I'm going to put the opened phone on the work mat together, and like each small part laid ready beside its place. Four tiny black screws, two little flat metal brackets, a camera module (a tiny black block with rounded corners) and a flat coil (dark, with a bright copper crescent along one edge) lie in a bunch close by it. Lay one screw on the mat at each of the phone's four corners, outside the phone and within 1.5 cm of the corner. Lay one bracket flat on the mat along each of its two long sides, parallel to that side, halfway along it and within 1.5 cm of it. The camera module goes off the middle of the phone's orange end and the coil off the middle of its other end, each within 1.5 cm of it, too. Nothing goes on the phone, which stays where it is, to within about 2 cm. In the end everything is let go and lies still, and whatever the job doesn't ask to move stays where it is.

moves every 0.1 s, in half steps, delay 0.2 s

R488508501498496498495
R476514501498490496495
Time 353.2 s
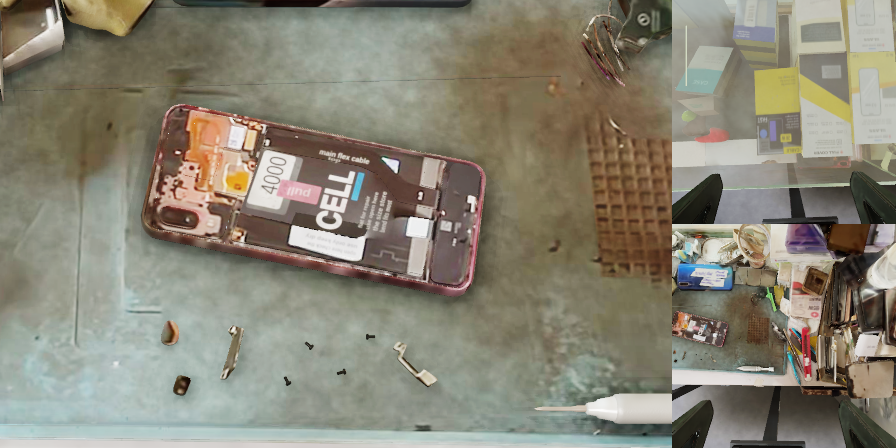C563 R582605328495589546600502507092 L408605317498588548600500505092

R434544500494474485494
R397568502492460479494
R381588498489454474494
R387592498489456474494
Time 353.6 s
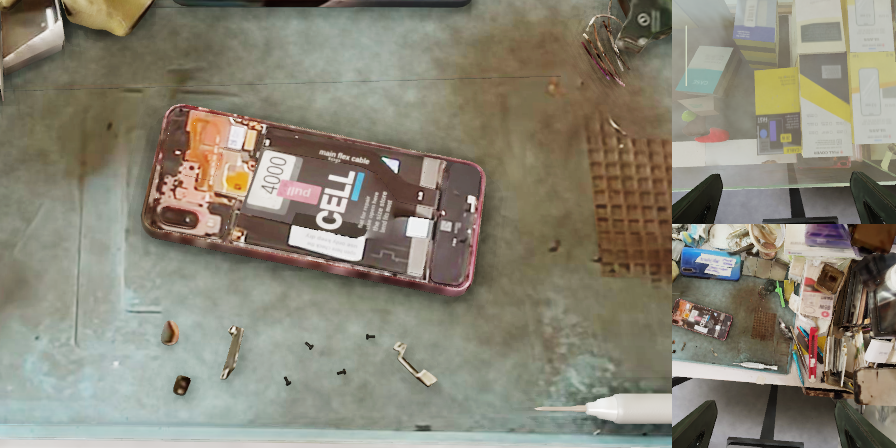C563 R571613329492591540597498524084 L408605317498588548600500505092

R397598500489460476494
R401608504487462478494
R407614503484462480494
R409614503484462484494
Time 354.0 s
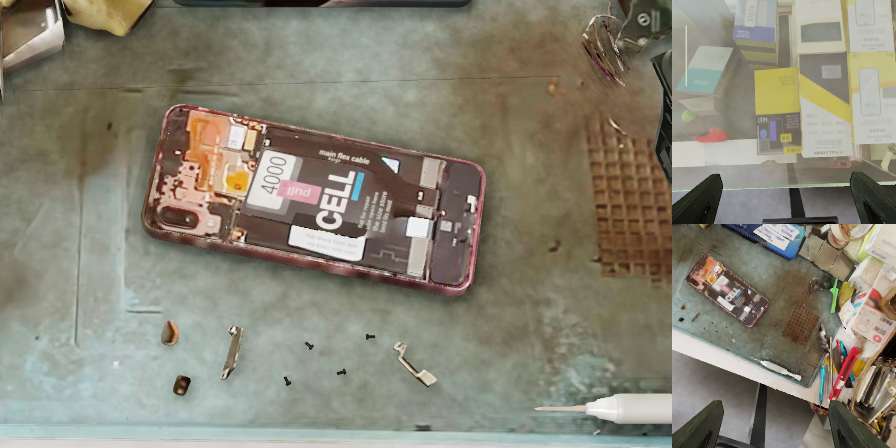C563 R550631328493595530585490551076 L408605317498588548600500505092

R417614502483464488494
R421616501481464490494
R434618498479468491494
R440620495478470495494
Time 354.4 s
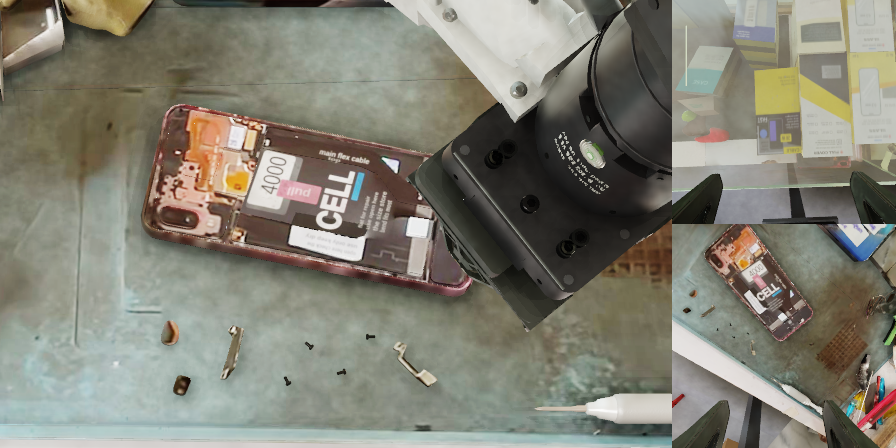C563 R535653329496598517571491570066 L408605317498588548600500505092

R459594493482478500494
R473568491486486502494
R483530494493492505494
R484512496497494506494
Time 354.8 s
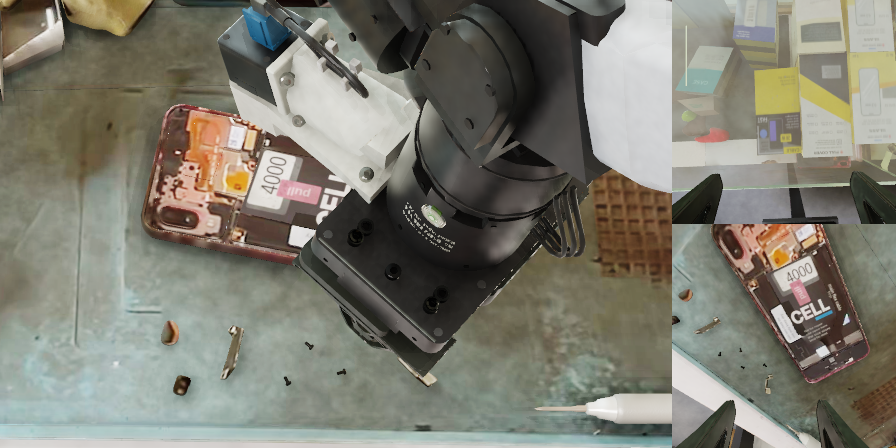C563 R530669329498600508564495577057 L408605317498588548600500505092

R486504496498496504494
R488504499498496504494
R488504499498496504494
R488502499500498504494
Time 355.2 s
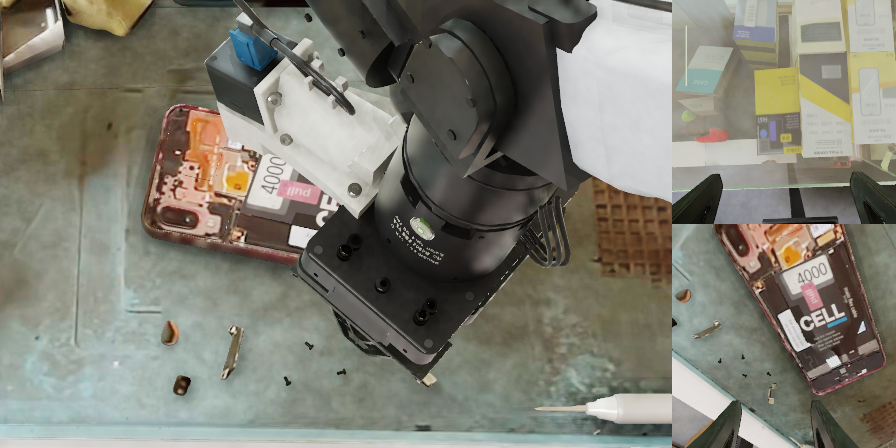C563 R529670328497600507563497578049 L408605317498588548600500505092

R490500499500498502494
R492500499500498502494
R496500502500500502494
R498500502500500500494
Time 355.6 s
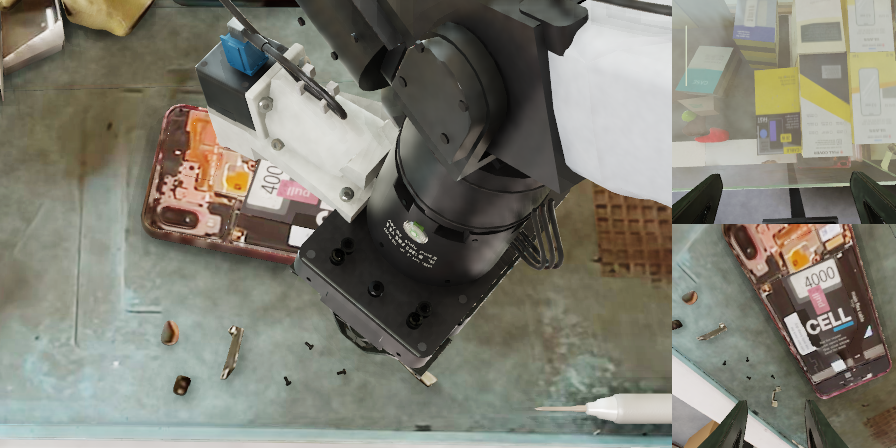C563 R528670328496600506562498578041 L408605317498588548600500505092

R500498502500500500494
R500498504502500500494
R500496504502500500494
R500496504502500500494
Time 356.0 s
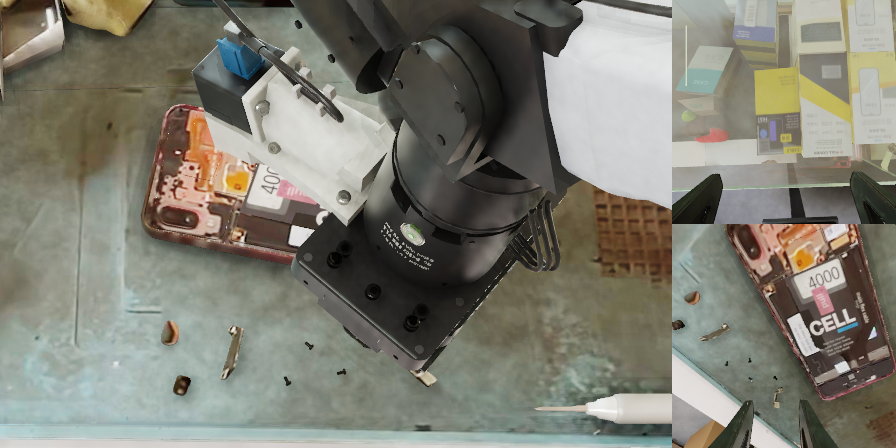C563 R528670328496600506562498579032 L408605317498588548600500505092

R500498502502500500494
R500498502502500500494
R500498502502500500494
R500498502500500500494
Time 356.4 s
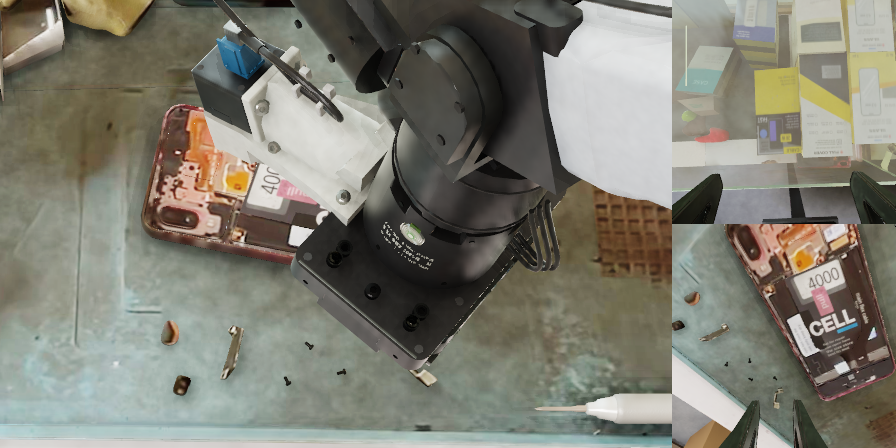C563 R528670328496600506562498579023 L408605317498588548600500505092

R500498502500500500495
hold
hold
hold
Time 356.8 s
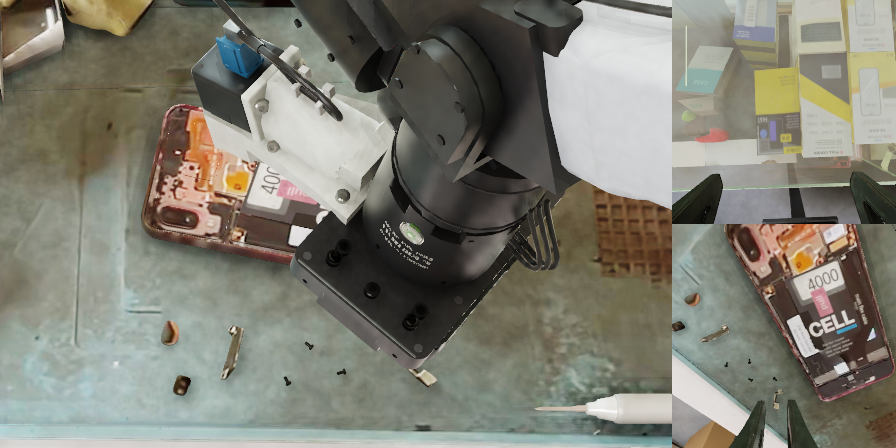C563 R528670328496600506562498579017 L408605317498588548600500505092

R500474502507500505500
R498452504515500512500
R498454504515500510500
R498464504511500507500
R500506504498500498500
R497532510493500493500
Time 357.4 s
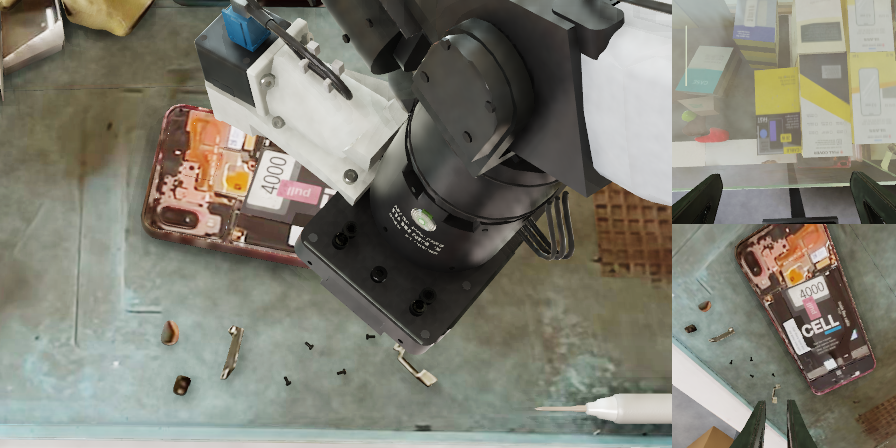C563 R527665329492599512562496579017 L408605317498588548600500505092

R490532517493500493500
R487522523495502495500
R492514515496502498500
R502518502495502495500
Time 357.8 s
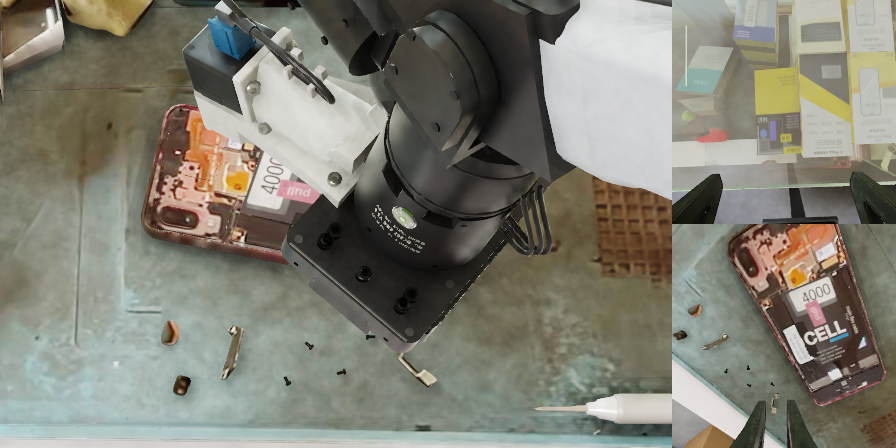C563 R526670331495600507562497579017 L408605317498588548600500505092

R516530484491500493500
R523538475487500490500
R521532474489500491500
R519528476491502493500
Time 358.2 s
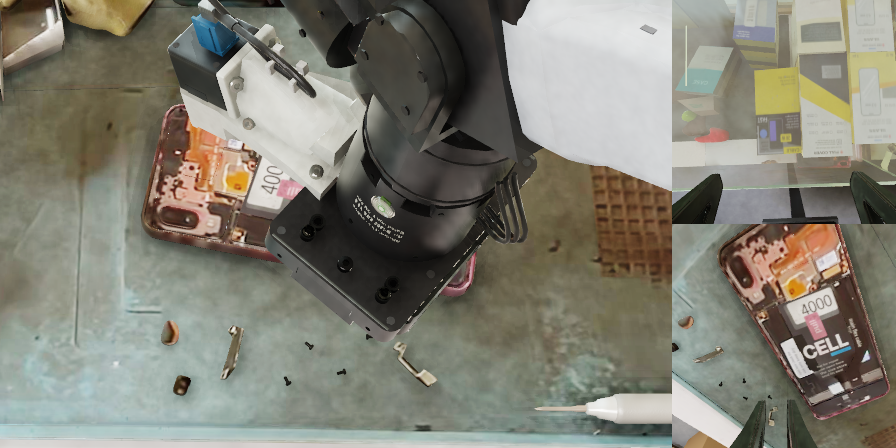C563 R526672331496600506561498579017 L408605317498588548600500505092

R516520482493502495500
R514516484493502495500
R514516486495502495500
R514516486495502495500
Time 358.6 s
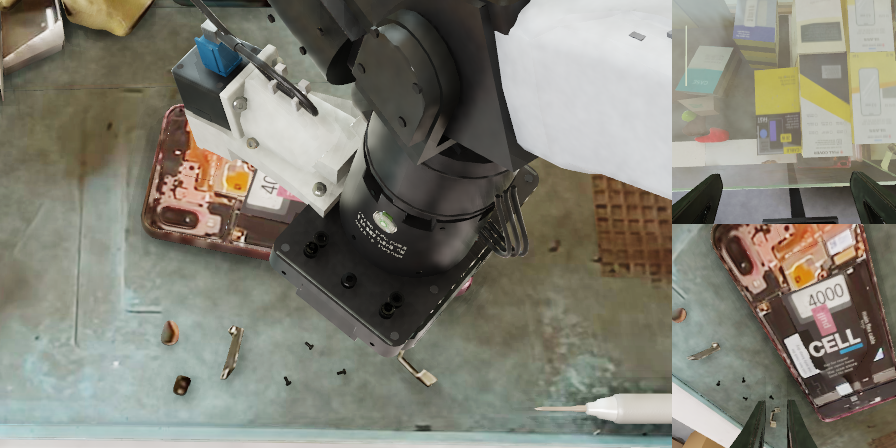C563 R526674330497600504561499579017 L408605317498588548600500505092

R512514487495500495500
R507508495
R504504497
R502502498
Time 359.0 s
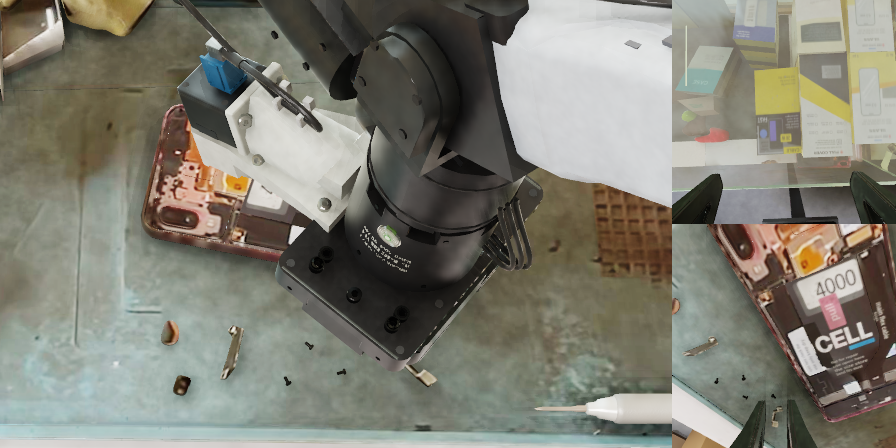C563 R528675329499600502561499579017 L408605317498588548600500505092

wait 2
R502508498498500498500
R504516497496500498500
R505522495495500495500
R505524493493500495500
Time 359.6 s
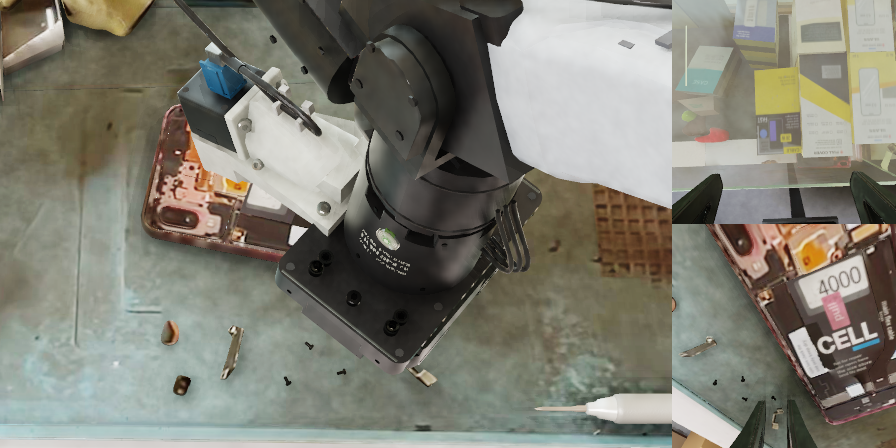C563 R528677328500600501561500579017 L408605317498588548600500505092

R505522493493500495500
R507526493493500493500
R505526493493500495500
R505526495493500495500
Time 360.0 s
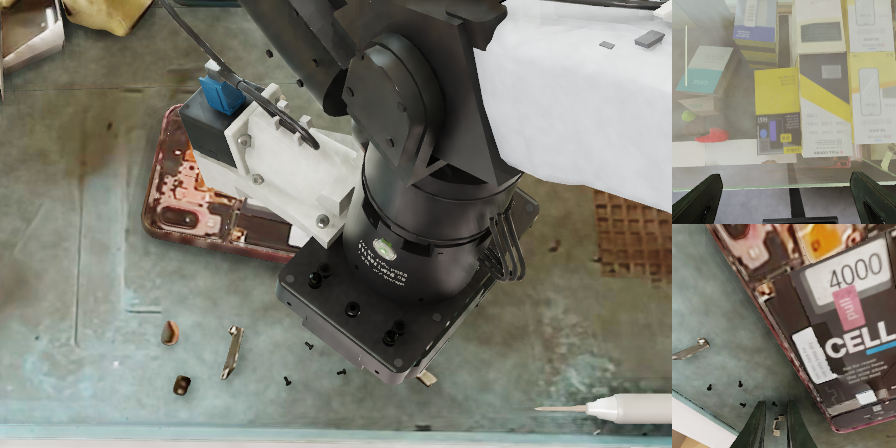C563 R528678328501600499561500579017 L408605317498588548600500505092

R505526493493500495500
R505526493493500495500
R505526493493500495500
R505526493493500493500
R505526493493500493500
R505526493493500495500
R507526493493500495495
R507526493493500495495
R505526491493500495495
R505526491493500495495
R505526491493500495495
R505526491493500495495
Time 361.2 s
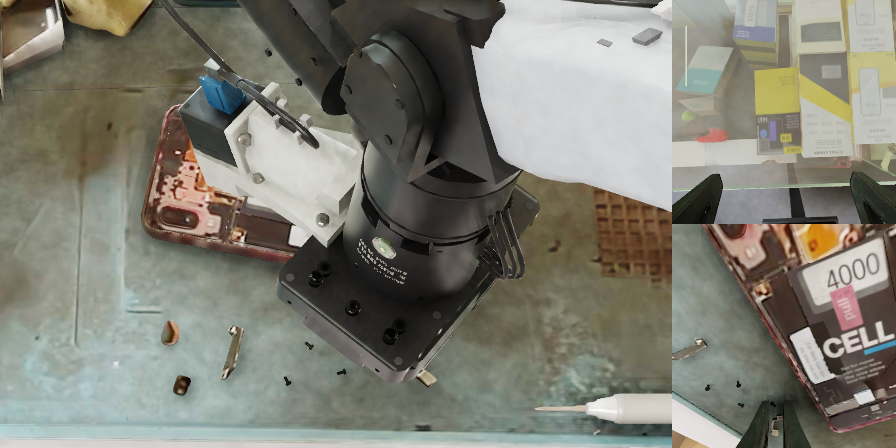C563 R528678328501600499561500579009 L408605317498588548600500505092

R505526491493500495495
R505526489493500495500
R505526489493500495500
R507526491493500495500
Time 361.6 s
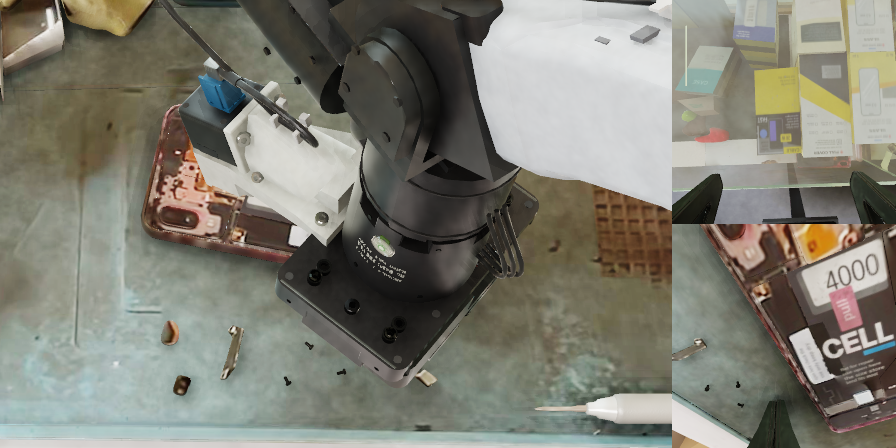C563 R529677328501600500561500579003 L408605317498588548600500505092

R495452505513500510507
R483378520533500526500
R491384523531506524500
R499402528528512521500
R537454525511532511500
R573482529503554508500
R573480529503554508500
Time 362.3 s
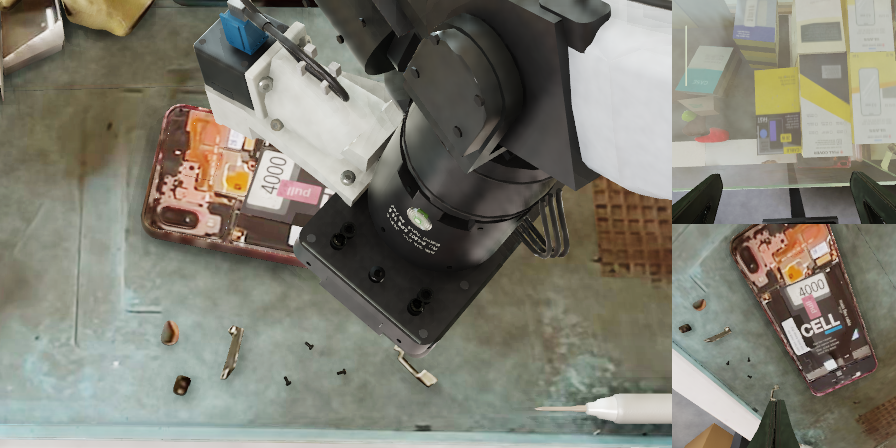C563 R531668330495599509567497574003 L408605317498588548600500505092

R553470525509544511500
R525498511502528504500
R514532500490516497500
R506530501490510497500
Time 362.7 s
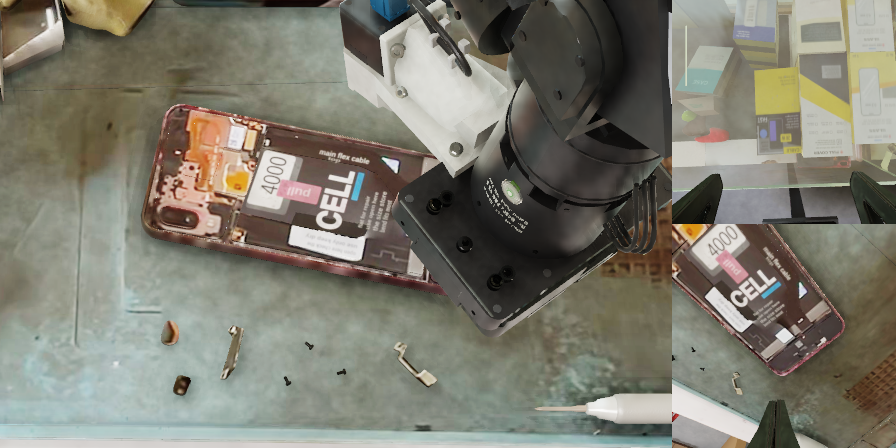C563 R540670332497600507580498560003 L408605317498588548600500505092

R503516504496508500500
R501490510503506504500
R498482514507506505500
R498482514507506505500
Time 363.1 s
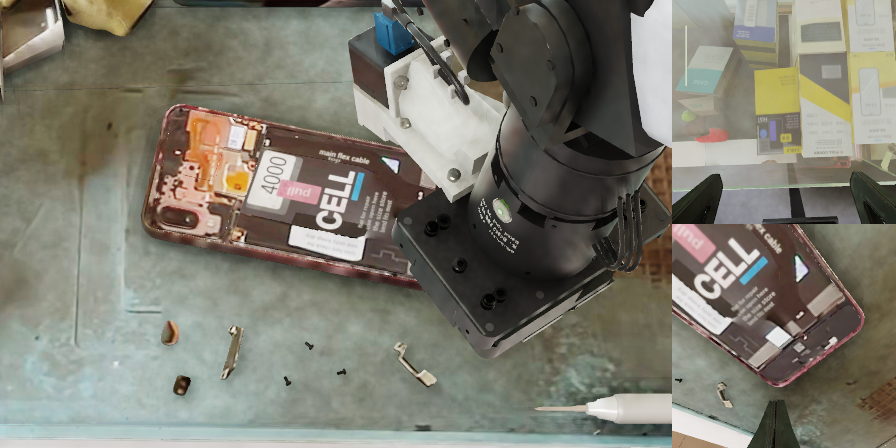C563 R541676330501600500581499558003 L408605317498588548600500505092

R498482514507506505500
R499482512507504505500
R497484510505502505500
R497484508505502505500
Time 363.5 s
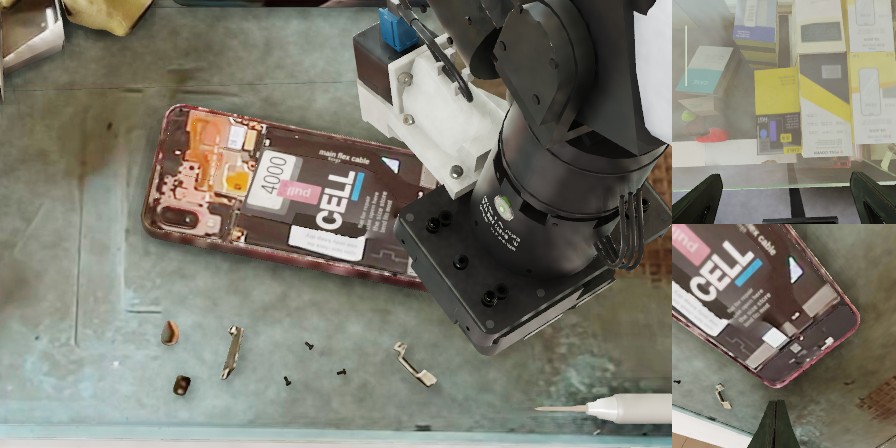C563 R541676331500600500582499557003 L408605317498588548600500505092

R495486505
R495490505
R498496502
hold
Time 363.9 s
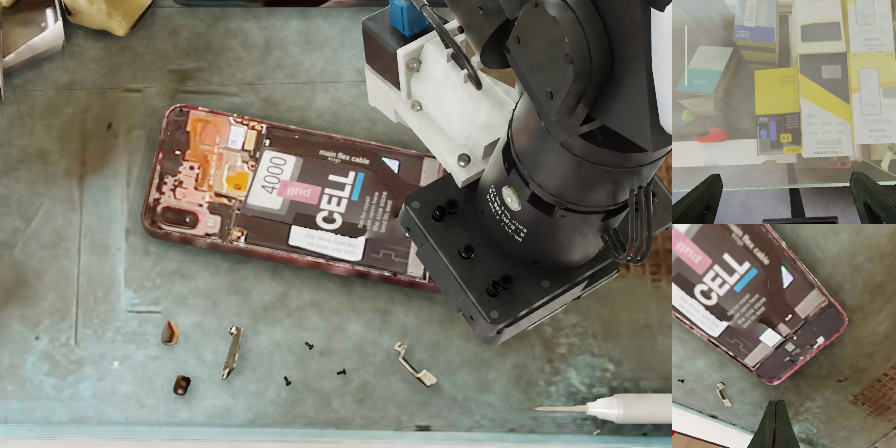C563 R541674331499600503583500556003 L408605317498588548600500505092

hold
R500506500498498498500
R502514496494498497500
R503522494493500495500
R505530493491498495500
R505530493491498495500
R505528493491498495500
R503524494493498495500
R503522494493498495500
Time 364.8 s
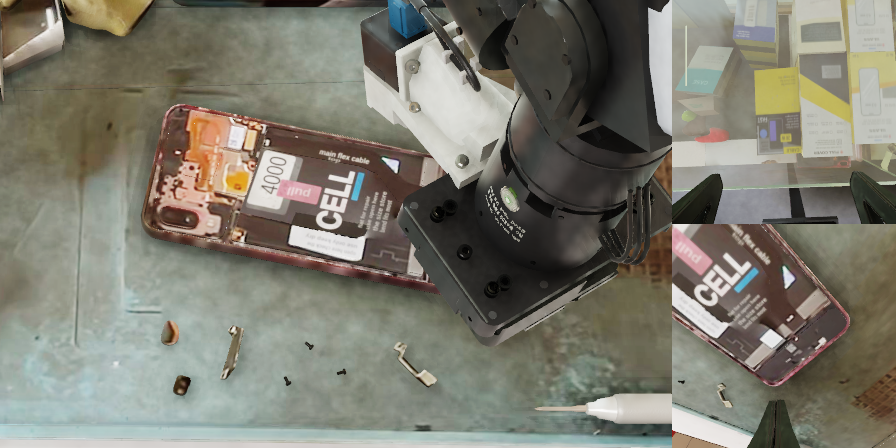C563 R541675331499600502583500556003 L408605317498588548600500505092

R503522494493498495500
R503522494493498495500
R502516496494500497500
R500508500
R500502500
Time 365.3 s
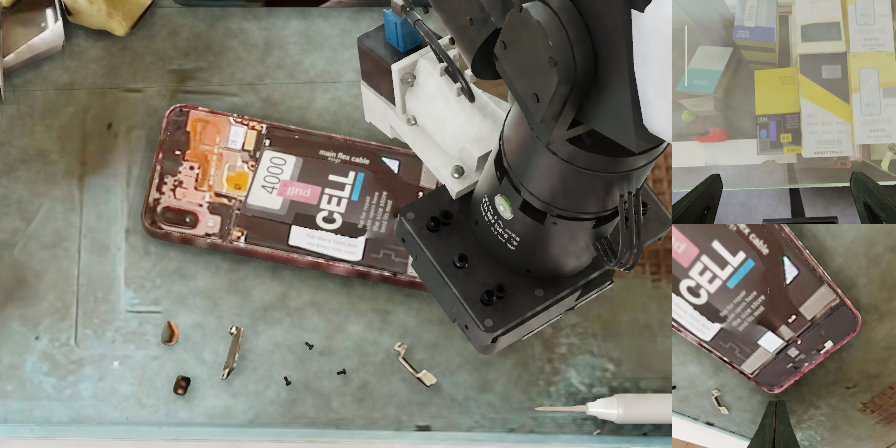C563 R541677330501600498583500556003 L408605317498588548600500505092

hold
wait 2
R500498500500500500514
R500498500500500500506
R494442513519500508500
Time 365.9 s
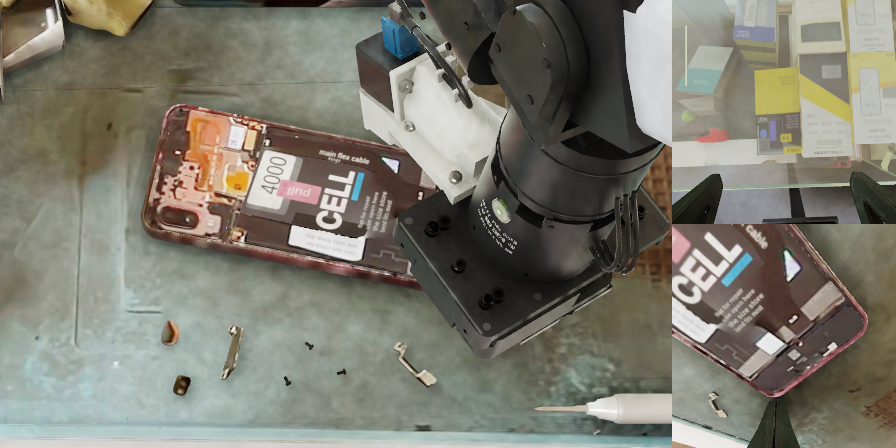C563 R541678330501600498583500556008 L408605317498588548600500505092

R487386527536500518500
R473390523534508518500
R465424510522516515500
R412480493501548512500
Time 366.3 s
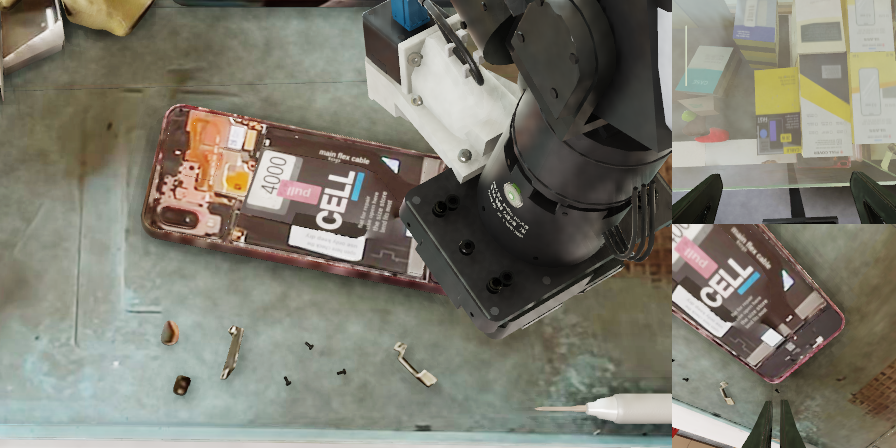C563 R540667334494599511583499555008 L408605317498588548600500505092

R361508483486576514500
R360508491486578514509
R394506495488574513509
R451510490491554505505
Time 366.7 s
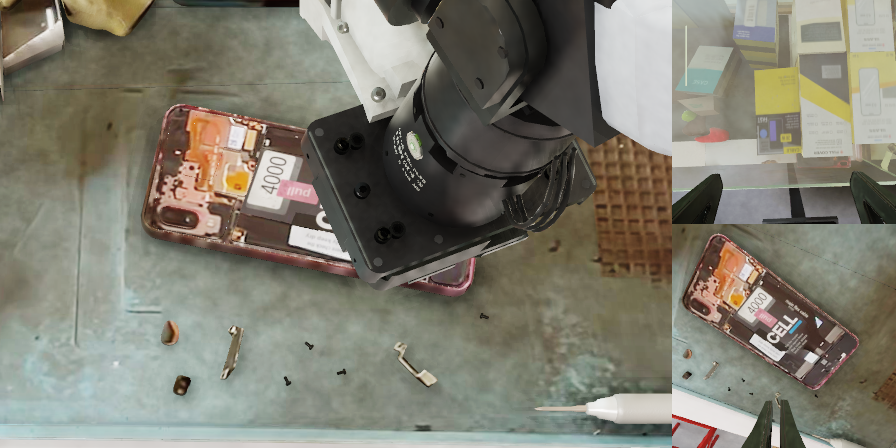C563 R521666333491599511593505535011 L408605317498588548600500505092

R486520486490534497500
R514540467485518490500
R528554453482508484500
R523542458488504486500
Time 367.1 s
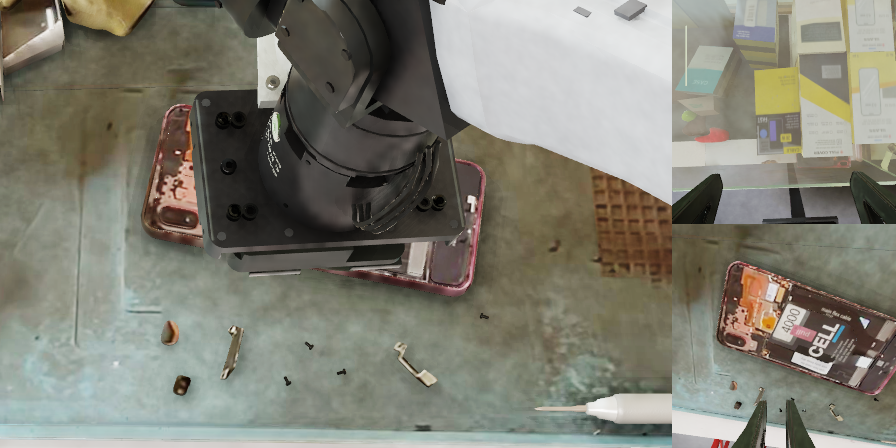C563 R516669333492599507599506514016 L408605317498588548600500505092

R518532464489502491500
R509518475493502493500
R507514477495500495500
R507512479495500495500
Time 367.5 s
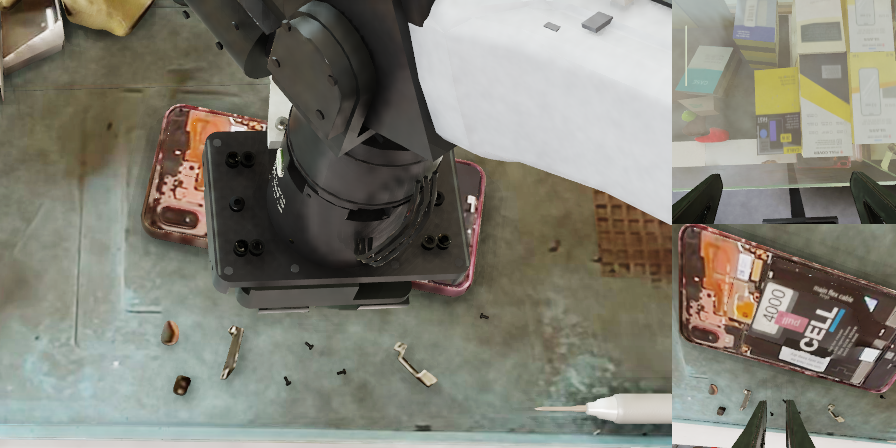C563 R519673330496600503599504512016 L408605317498588548600500505092

R509512479495500493500
R506510483
R503508488
R503504492
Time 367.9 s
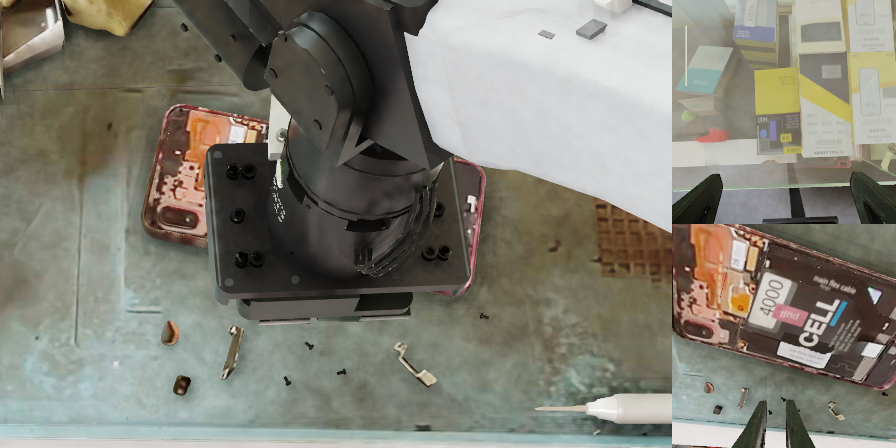C563 R519674328497600502599503512016 L408605317498588548600500505092

R502502496
hold
hold
hold
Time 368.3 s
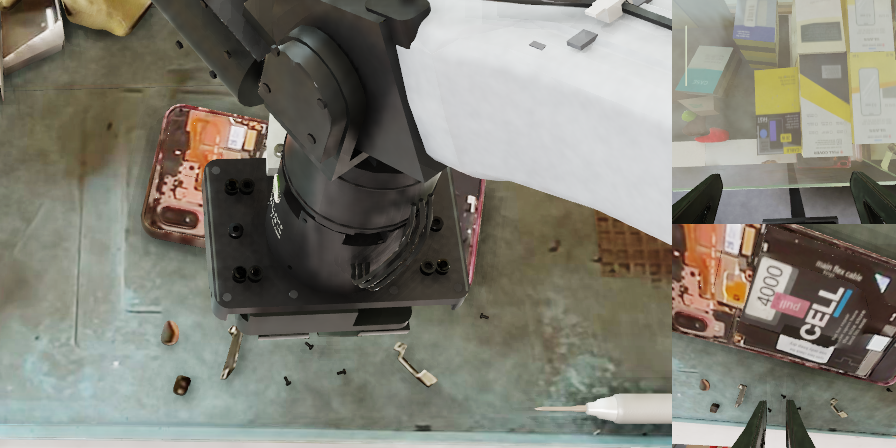C563 R519674327498600501599502511016 L408605317498588548600500505092

hold
R502508498
R504516498496500498500
R504522497495500495500
R502522498495500495500
R502520500497500496500
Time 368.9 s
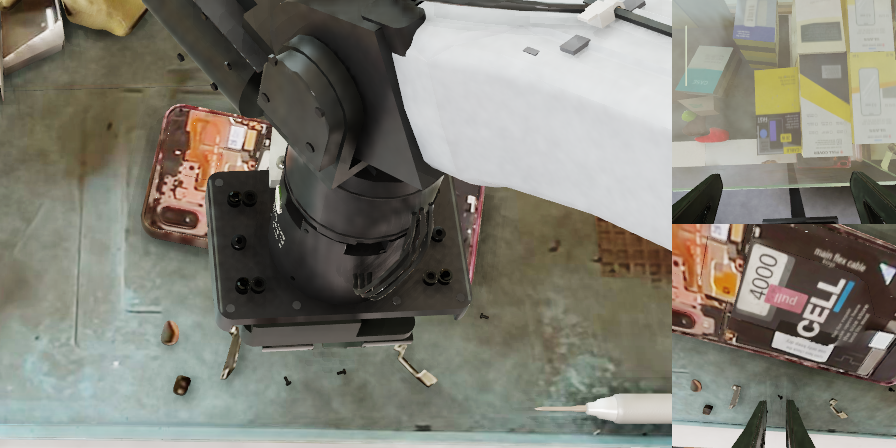C563 R520677326500600498599500512016 L408605317498588548600500505092

R502520500497500496500
R502518500
R502518500
R502518500
R502518500
R502518500
R502518500
R502518500
R502518500
R502518500496500498495
R502518500496500498495
R502518500497500496495
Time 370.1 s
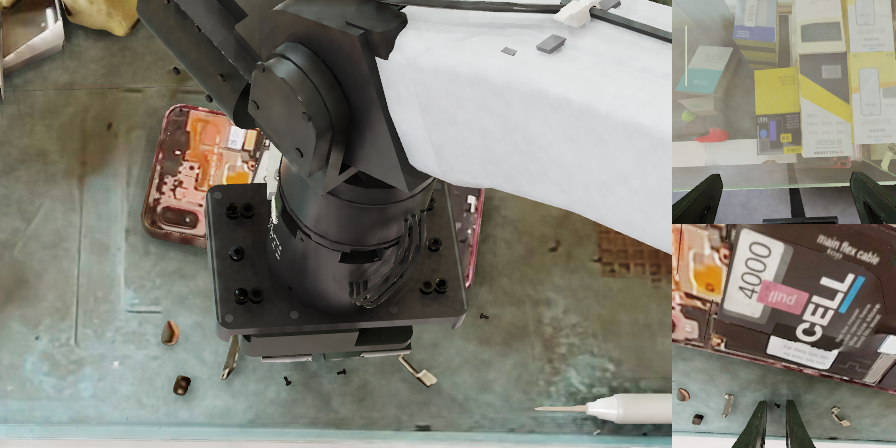C563 R520678326500600497599500512014 L408605317498588548600500505092

R502518500497500496495
R502518500497500496495
R504518500497500496495
R504518500
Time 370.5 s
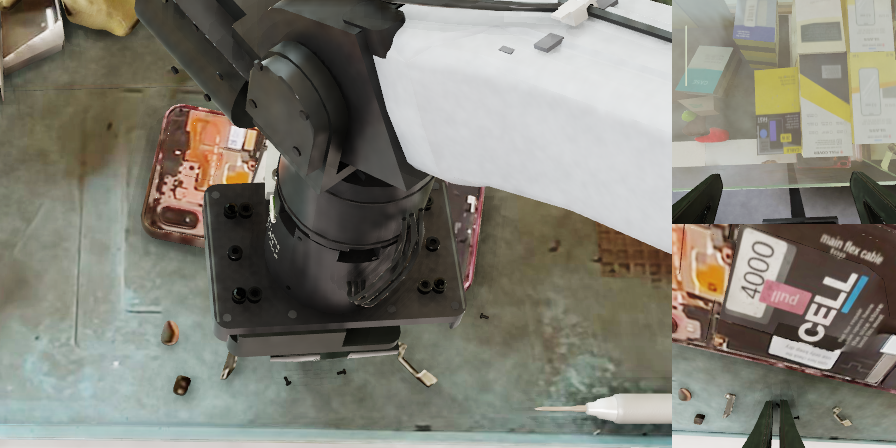C563 R520678326500600497599500512004 L408605317498588548600500505092

R504518500
R504518500
R504518500
R495446511517500512507
R485374522535500528500
R480376532533500526500
R473398543528500521500
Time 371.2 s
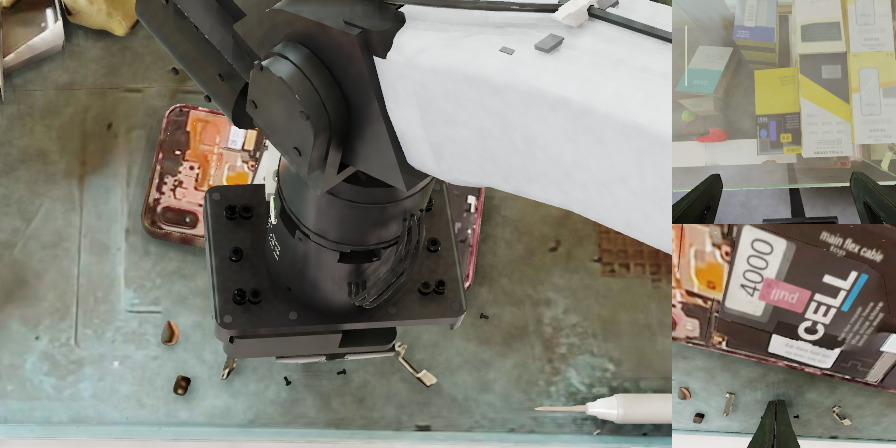C563 R521675325499600499599501512003 L408605317498588548600500505092

R459452570513500510500
R448474596506500503500
R431484625506500503500
R432488633506500501500
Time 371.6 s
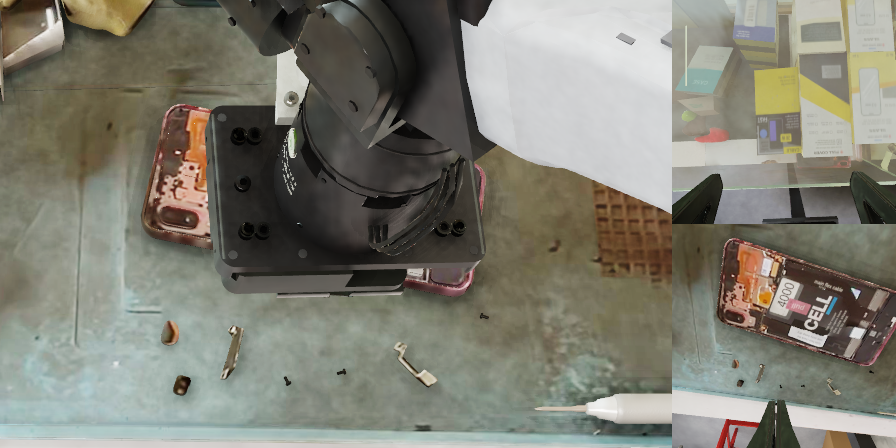C563 R514664333492599507599507512003 L408605317498588548600500505092

R433486639508500503500
R432486643511498505500
R449484619511498507500
R467484591511500507500
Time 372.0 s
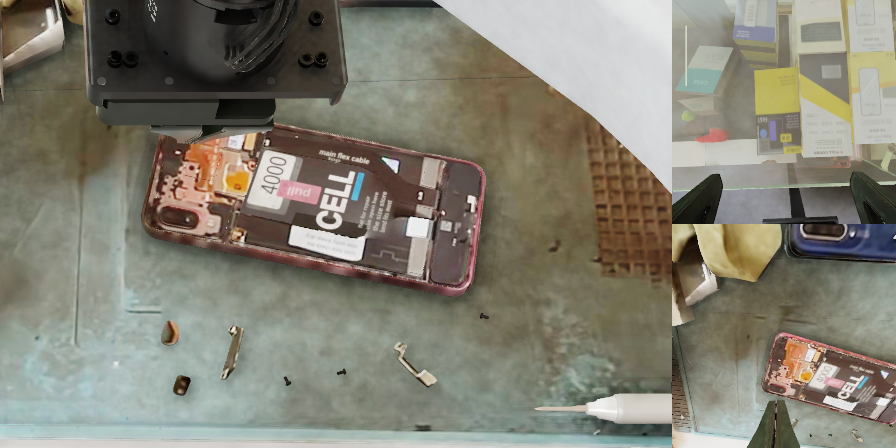C563 R500666353494600505599506512003 L408605317498588548600500505092

R490498553508500503500
R502514532504500500500
R517534508495500493500
R527548497489500489500
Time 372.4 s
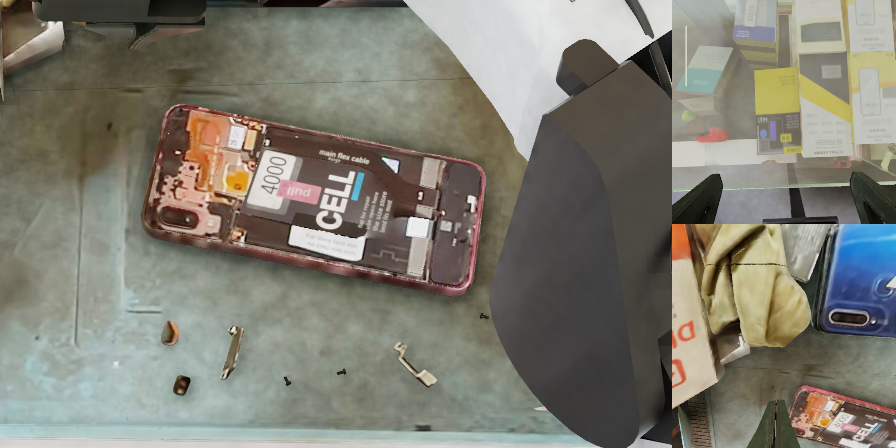C563 R498669359494600505599505512003 L408605317498588548600500505092

R524536499493500491500
R520520504497500496500
R515506512
R512502514
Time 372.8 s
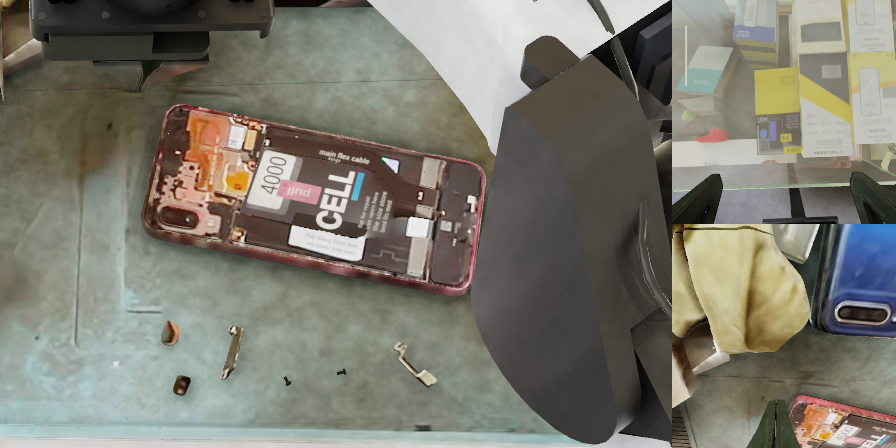C563 R499674357498600500599502512003 L408605317498588548600500505092

R512500516
R512500514
R512500514
R509500509
R503500506
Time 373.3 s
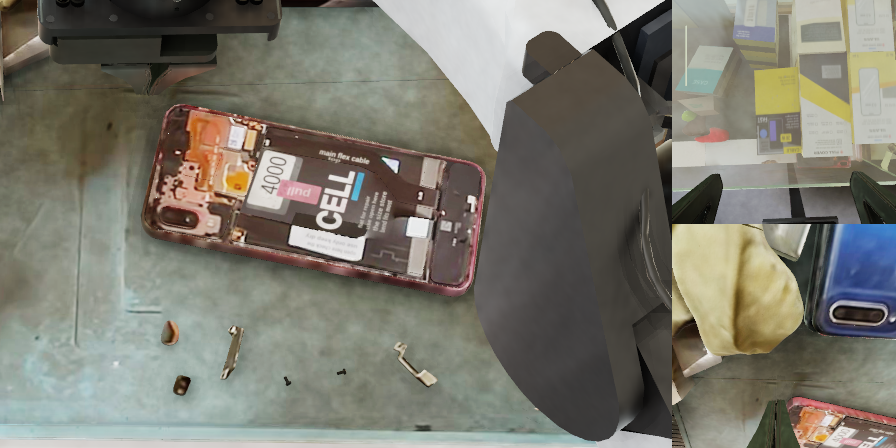C563 R501674358498600500599502511003 L408605317498588548600500505092

hold
hold
hold
R500508502498500498500
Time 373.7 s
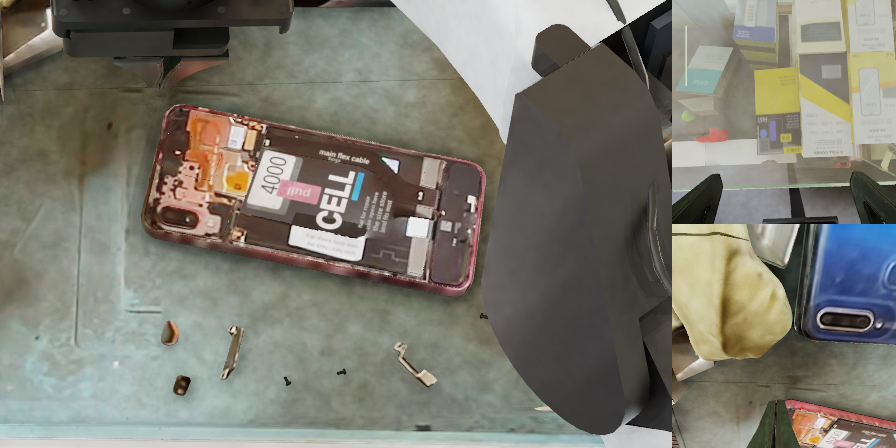C563 R501674358499600500599501512003 L408605317498588548600500505092

R500516500496500498500
R498518502496500498500
R498510502
R496500503
R496500503
